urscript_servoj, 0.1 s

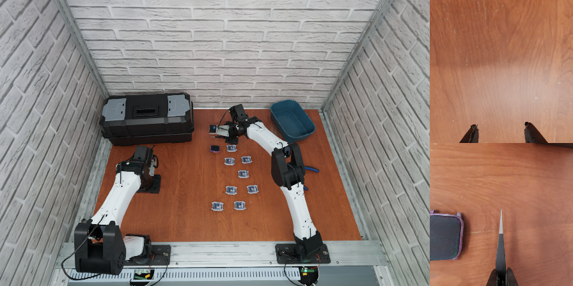R joints 25 140 120 -38 -16 -62, 522 -13 47, 33 46 -83, 94 -7 33, 9. L joints -4 72 51 -58 -1 -2, 234 285 98, 19 1 -98, -4 -100 -2, 39. Camera -148 50 987, 56 -2 -83, -1 -100 1
servoj([0.4313, 2.4469, 2.0909, -0.6713, -0.2731, -1.0833]) # right
rq_move(232) # right
servoj([-0.0757, 1.2495, 0.8852, -1.0101, -0.0215, -0.0328]) # left
rq_move(148) # left

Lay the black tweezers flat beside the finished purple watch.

servoj([0.4092, 2.4856, 2.1512, -0.7122, -0.3614, -1.1827]) # right
rq_move(246) # right
rq_move(147) # left
